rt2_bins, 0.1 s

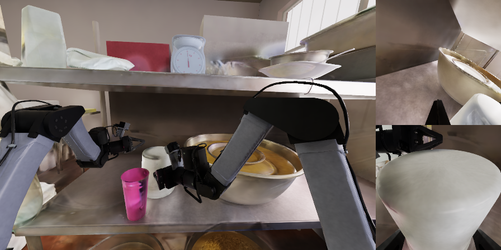R 363 51 105, 75 61 -25, 63 -78 -1, 86. L 519 182 172, 47 -88 7, -80 -39 46, 0. Camera -140 -6 391, 98 -5 -19, -5 -100 3

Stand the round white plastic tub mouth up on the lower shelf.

0 137 136 127 127 129 128 17 138 136 127 125 132 131 255
